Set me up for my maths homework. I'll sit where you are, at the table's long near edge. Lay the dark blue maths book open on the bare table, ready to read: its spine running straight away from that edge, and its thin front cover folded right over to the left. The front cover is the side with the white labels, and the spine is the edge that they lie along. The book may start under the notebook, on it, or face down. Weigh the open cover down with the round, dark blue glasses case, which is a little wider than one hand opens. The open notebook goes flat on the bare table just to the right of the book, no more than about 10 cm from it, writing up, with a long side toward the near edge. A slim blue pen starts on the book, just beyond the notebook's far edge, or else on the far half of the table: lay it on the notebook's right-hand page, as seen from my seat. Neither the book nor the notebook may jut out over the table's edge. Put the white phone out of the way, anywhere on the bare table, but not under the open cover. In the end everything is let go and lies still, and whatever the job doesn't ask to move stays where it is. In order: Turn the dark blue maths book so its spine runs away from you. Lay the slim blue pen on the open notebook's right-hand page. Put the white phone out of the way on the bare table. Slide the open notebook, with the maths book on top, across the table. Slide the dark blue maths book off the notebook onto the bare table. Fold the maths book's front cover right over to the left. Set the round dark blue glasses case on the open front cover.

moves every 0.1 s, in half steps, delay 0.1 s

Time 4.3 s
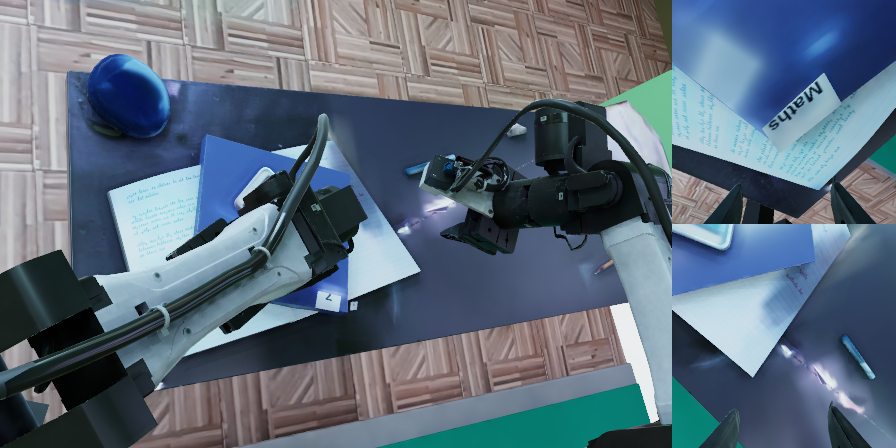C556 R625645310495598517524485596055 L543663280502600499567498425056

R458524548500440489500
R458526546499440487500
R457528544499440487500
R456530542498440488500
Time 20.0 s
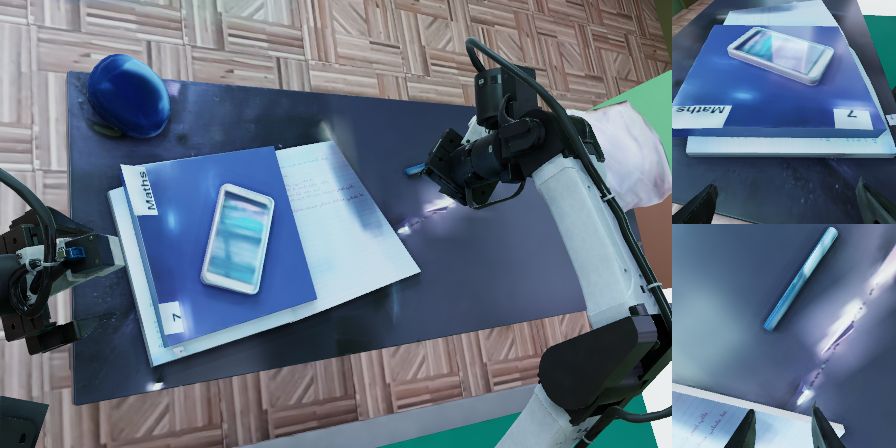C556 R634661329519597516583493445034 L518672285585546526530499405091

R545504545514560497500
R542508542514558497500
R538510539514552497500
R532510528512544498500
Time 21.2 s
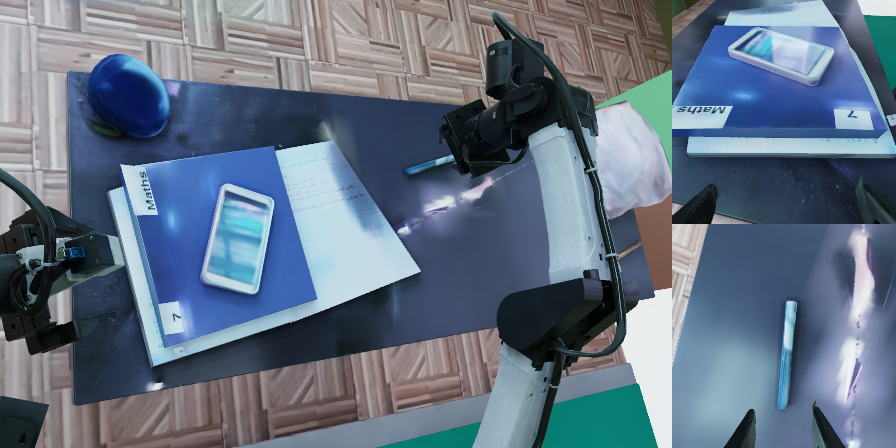C556 R645664343527595518547503412034 L518671285585546526530499405091

R515506505503516497500
R511504502503512497500
R508502499501508497500
R507502495499506496500
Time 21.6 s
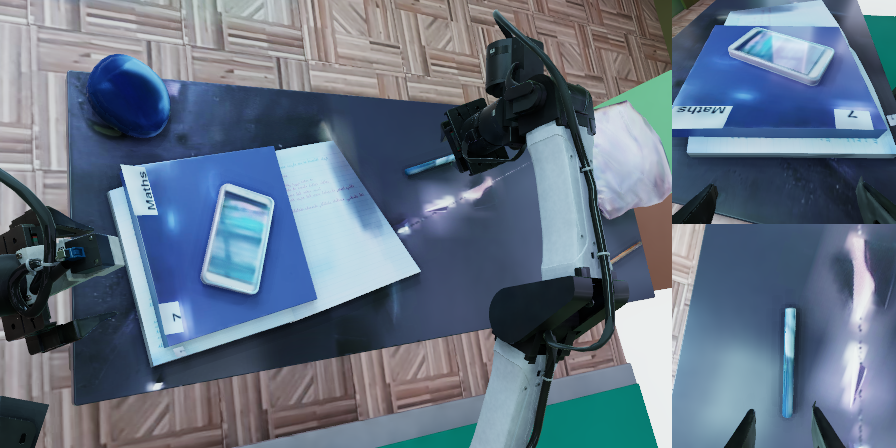C556 R646665344528594518543504410034 L518671285585546526530499405091

R507502495499506496500
R506502500500506496500
R506504500
R504504499
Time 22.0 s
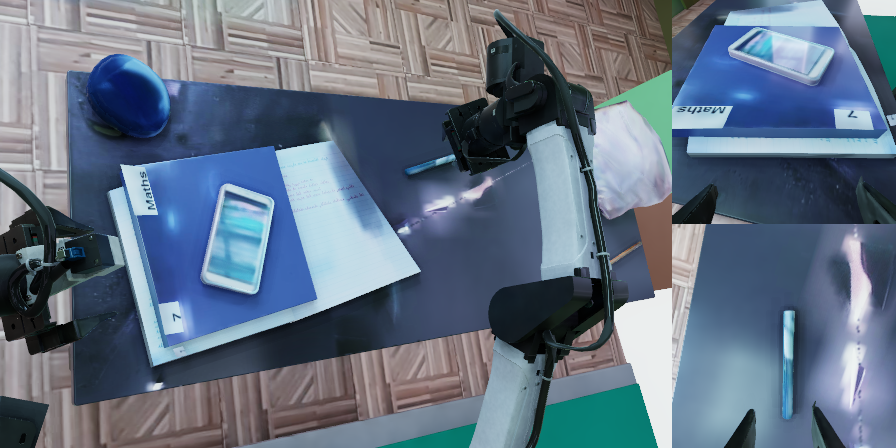C556 R646665344529594518541504409034 L518671285585546526530499405091

hold
R500502496
R499502496
R499504496
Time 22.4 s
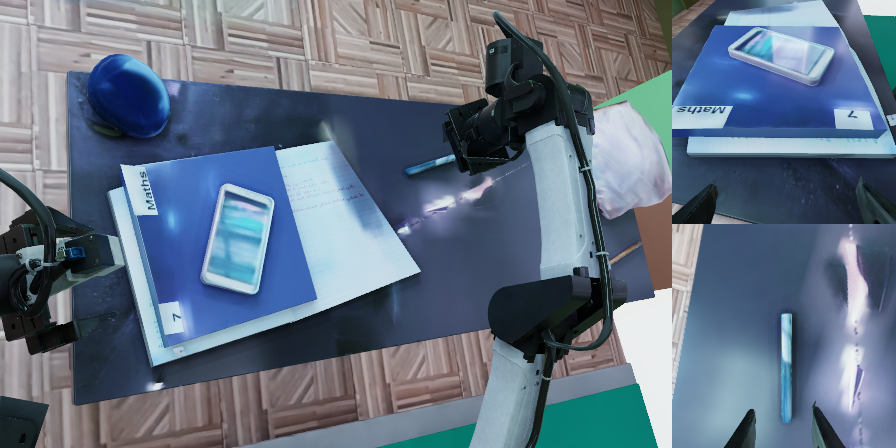C556 R647665344530594517540504409034 L518671285585546526530499405091

R499502496
hold
R499502496
hold
R498496501
R499496503
R503526503
R507554508
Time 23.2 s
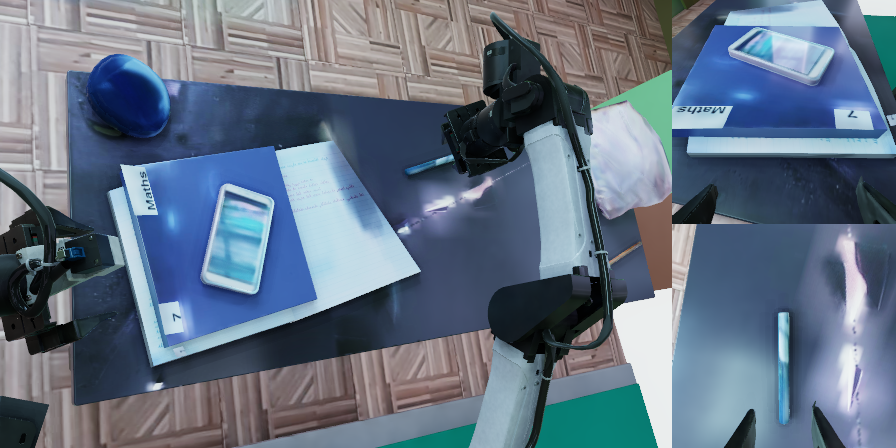C556 R647666344530594516540503408034 L518671285585546526530499405091

R514572508
R513540506
R510520505
R507512506
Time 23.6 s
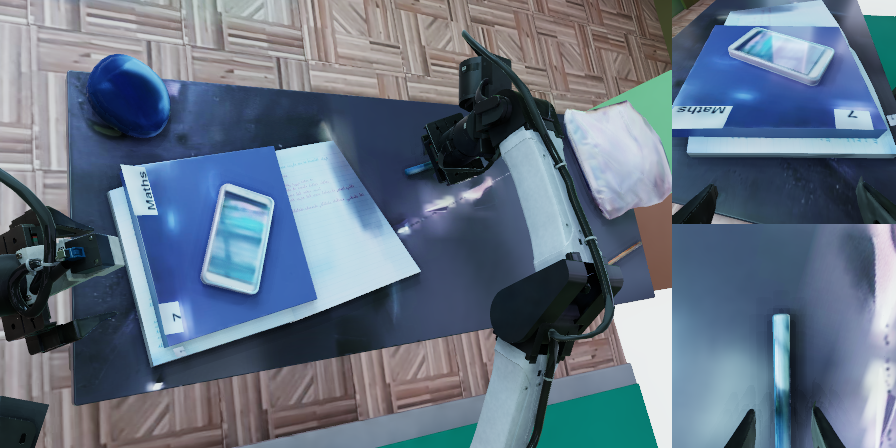C556 R648679344531594514539501408034 L518671285585546526530499405091

R503506507507498502500
R502504506
R503508501
R503510501
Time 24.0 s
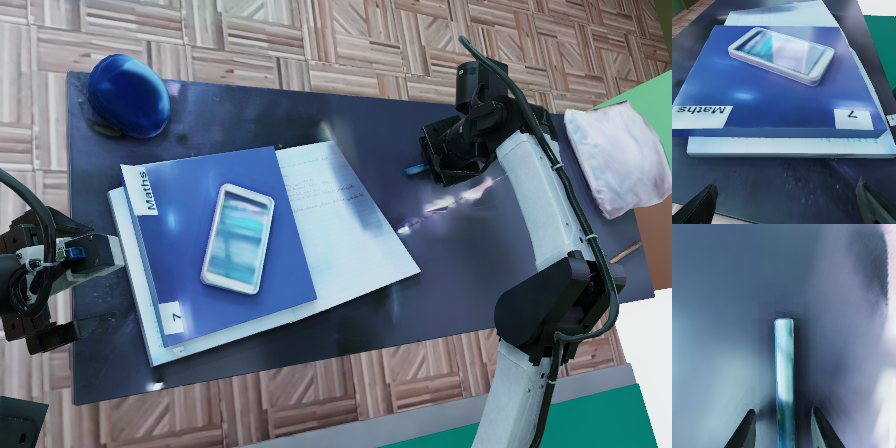C556 R648681345531594517539503408034 L518671285585546526530499405091

R502510499
R502510499
R502510499
R502510499
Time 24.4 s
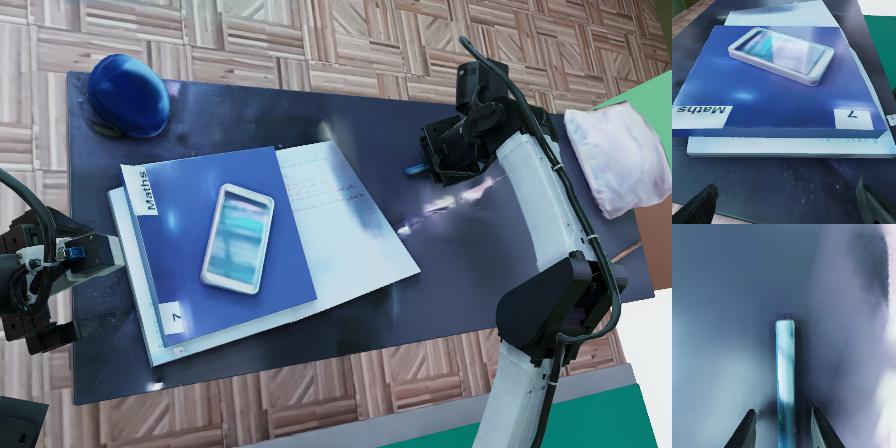C556 R648681345531593517539504408034 L518671285585546526530499405091

R502510499
R501510497
R501510497497500503466
R501510497497500503466
R497508499497500503488
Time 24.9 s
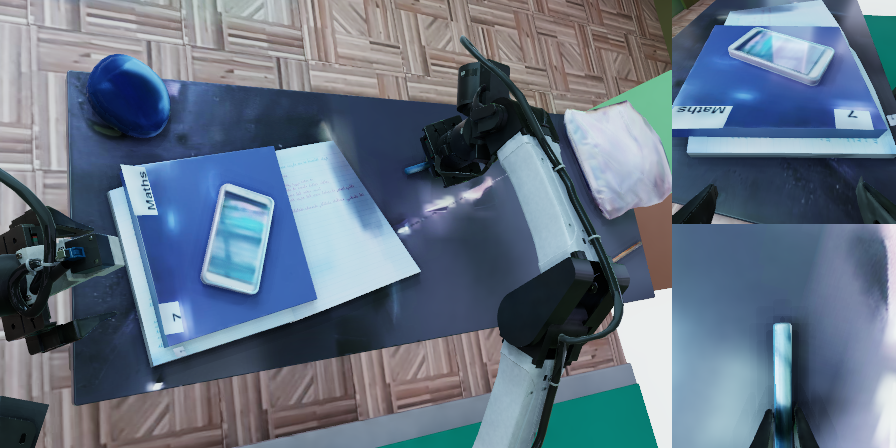C556 R649681345531593518540504408011 L518671285585546526530499405091

R496508500496498501490
R496508500499498503490
R497508503499498503490
R495482498
R493454498
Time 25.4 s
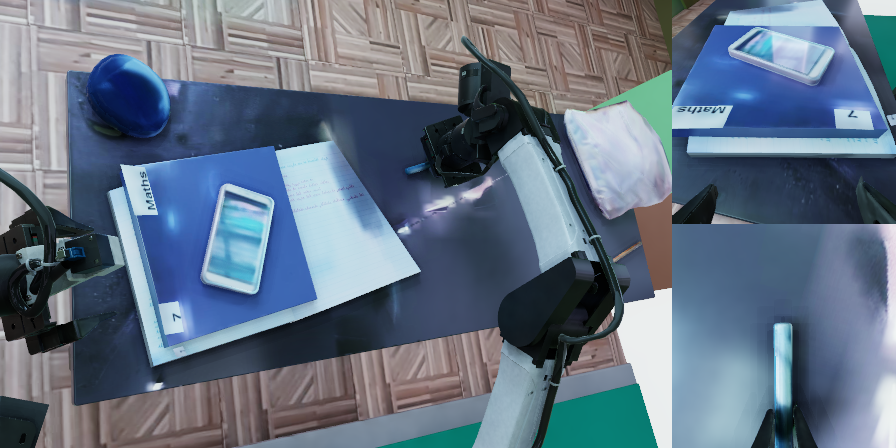C556 R649681345531594517540504408010 L518671285585546526530499405091

R492428501
R494404513510500498490
R496420519514500497490
R496450519514502497490
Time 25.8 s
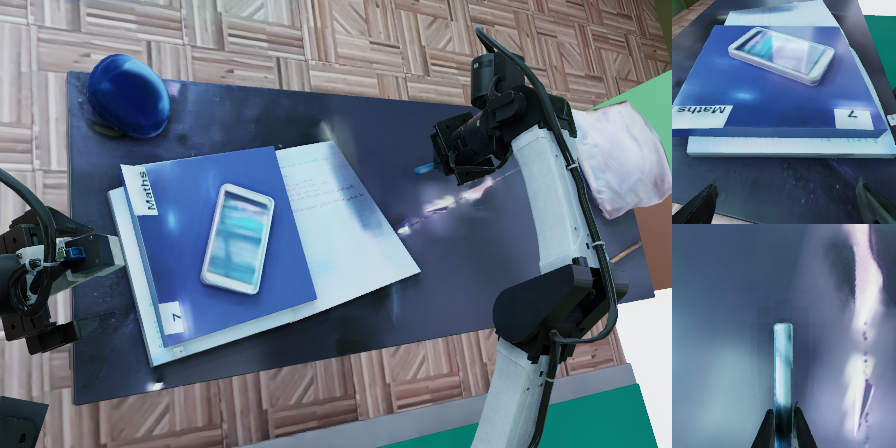C556 R648673343529595514540501408010 L518672285585546526530499405091

R497476510507502497490
R497478508505500496490
R497478510507502497490
R498478511507502497490
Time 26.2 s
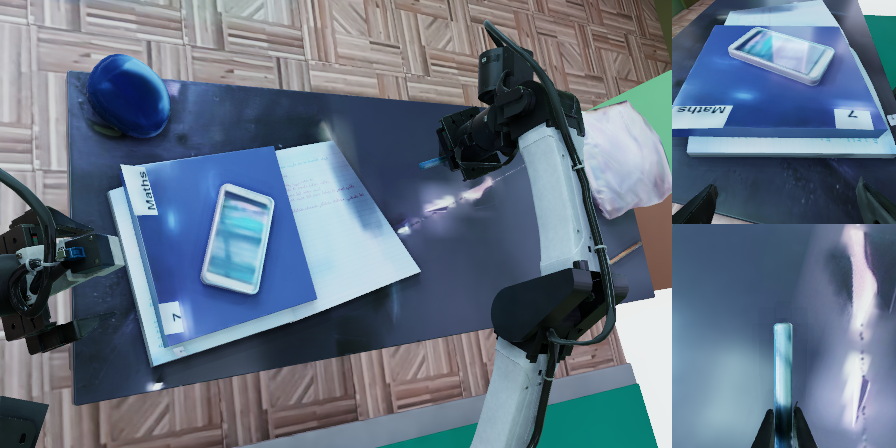C556 R648671344529595514540502408010 L518672285585546526530499405091

R500480506505502496490
R500482506505502496490
R501494502
hold
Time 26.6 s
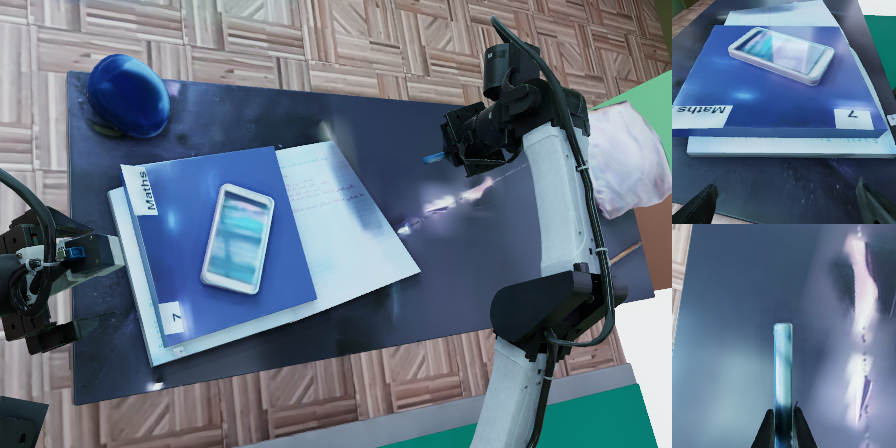C556 R648668345529594517540504408010 L518672285585546526530499405091

hold
hold
hold
hold
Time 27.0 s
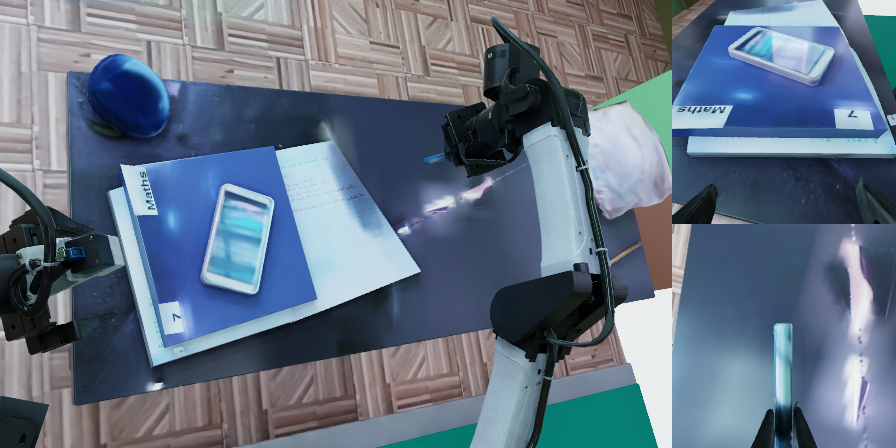C556 R649668345530594517539504408010 L518672285585546526530499405091

hold
hold
hold
hold
